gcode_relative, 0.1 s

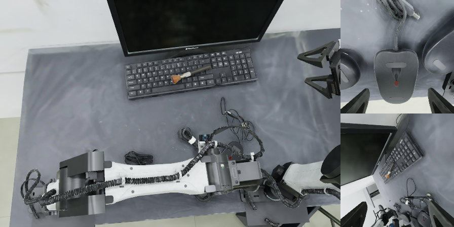R 287 -370 208, 48 59 -65, -41 -50 -76, 84. L 28 -101 61, 1 -5 -100, -1 -100 5, 82. Camera -16 -2 821, 31 -1 -95, -5 -100 0

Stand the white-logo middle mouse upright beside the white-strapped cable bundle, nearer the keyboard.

T1 G91 G1 X0.0 Y0.0 Z0.0 A0.0 B0.0 C0.0 S83.7
T2 G91 G1 X-1.3 Y1.3 Z-1.9 A0.1 B-0.1 C0.3 S83.2
